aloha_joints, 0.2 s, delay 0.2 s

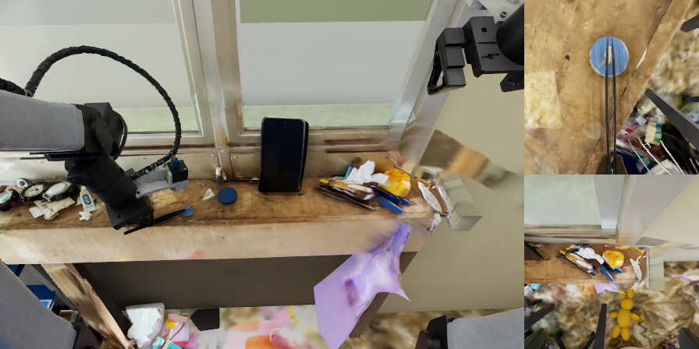R joints -12 77 98 -82 -5 -12, 281 -275 306, 48 -2 -88, 1 -100 2, 93. L joints 3 94 51 -42 13 65, 285 206 22, 10 -22 -97, -89 -45 1, 5. Camera -82 3 539, 68 -2 -73, -3 -100 0
[0.049, 1.647, 0.899, -0.725, 0.223, 1.135, 0.06, -0.209, 1.346, 1.707, -1.438, -0.086, -0.204, 1.00]

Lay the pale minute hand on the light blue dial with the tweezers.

[0.054, 1.652, 0.904, -0.721, 0.273, 1.150, 0.04, -0.209, 1.346, 1.707, -1.438, -0.086, -0.204, 1.00]
